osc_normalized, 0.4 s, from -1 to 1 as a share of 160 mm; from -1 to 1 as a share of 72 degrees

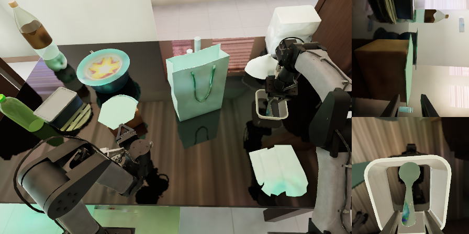R 494 -312 68, 11 -3 -99, -22 -98 0, 32. L 349 267 104, 84 54 -9, 7 5 100, 30. Camera 1 3 704, 55 10 -83, 3 -99 -10

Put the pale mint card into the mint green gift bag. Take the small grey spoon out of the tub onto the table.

[0.013, -0.002, -0.157, -0.003, 0.005, 0.000, 0.31, 0.115, 0.075, -0.006, 0.004, 0.002, 0.000, 0.39]
